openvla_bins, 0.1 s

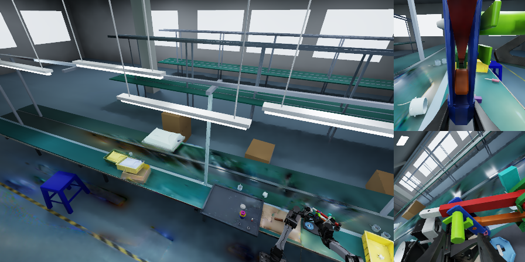R 1076 767 1624, 30 -37 88, 71 70 6, 44. L 1093 808 1706, 93 13 -34, -36 51 -78, 29. Camera 1754, 0 -84 -54

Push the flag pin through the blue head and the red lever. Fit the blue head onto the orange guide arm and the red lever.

128 128 128 130 128 130 126 128 128 128 128 128 128 0
